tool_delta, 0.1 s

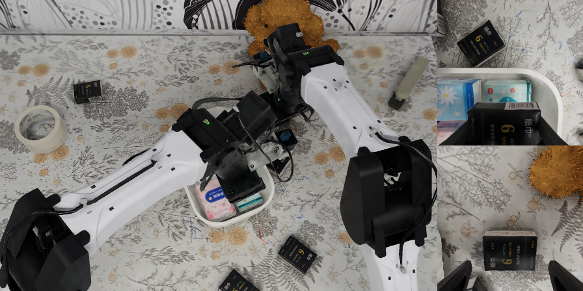R 118 763 449, -10 97 21, 89 -1 45, 85. L 41 721 285, 28 95 12, 39 0 -92, 56. Camera 808, -1 90 44, 100 1 0

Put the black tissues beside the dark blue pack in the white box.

R500500497500500500501 L501500497501501500485
